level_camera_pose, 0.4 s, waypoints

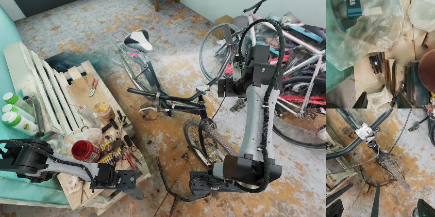R 256 548 417, 1 89 47, 100 0 -3, 93. L -594 955 227, -24 89 38, 83 -1 56, 39. Camera 1111, -2 85 53, 100 3 0
R564637354501589547600500497093 L351739307476589538583499556039

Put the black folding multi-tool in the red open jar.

L348766308465585540576501565039
